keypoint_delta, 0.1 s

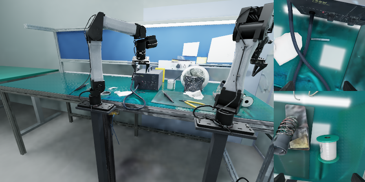R 607 130 730, -3 98 18, 97 8 -24, 89. L 27 142 865, 1 95 32, 99 2 -10, 67. Camera 314, 0 31 95, 100 0 0

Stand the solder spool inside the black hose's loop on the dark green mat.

R510513502499502486491502493 L528512495490499509498499496
